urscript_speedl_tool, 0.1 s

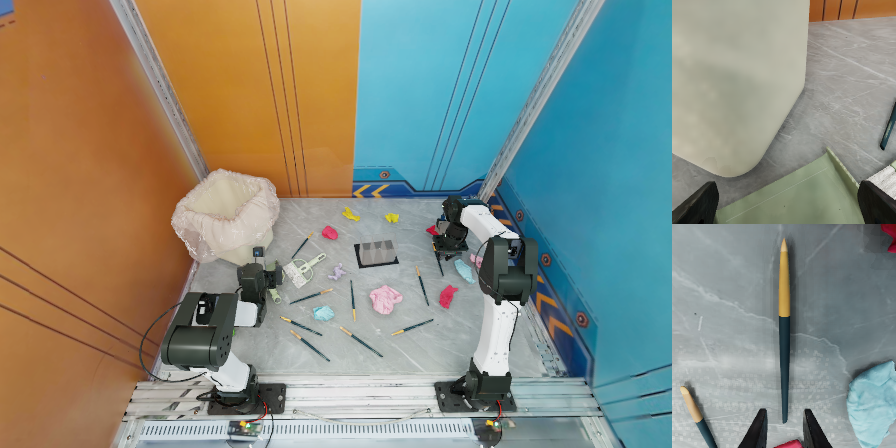R 373 821 538, -1 100 -3, 100 1 3, 25. L -258 811 499, -14 44 89, 99 11 11, 92. Camera 867, 0 76 65, 100 1 0

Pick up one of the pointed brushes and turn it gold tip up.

speedl(in_tool([-0.007, 0.002, 0.071, 0.00, 0.00, 0.00]), a=5) # right
rq_move(189) # right
speedl(in_tool([0.000, 0.000, 0.000, 0.00, 0.00, 0.00]), a=5) # left
rq_move(0) # left
